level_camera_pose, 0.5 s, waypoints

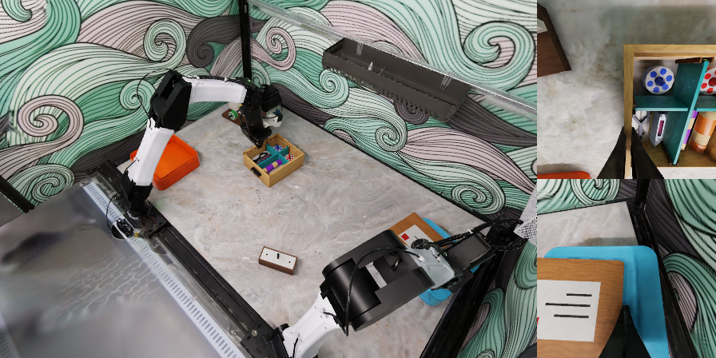R 465 746 321, 54 76 37, 56 0 -83, 0. L -39 759 794, 9 99 7, 64 0 -77, 8. Camera 821, 0 77 64, 100 0 0
R616687330554576537556500417000 L490690448509599507564500423008

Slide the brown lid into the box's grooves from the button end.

L491690451511599509566500424000
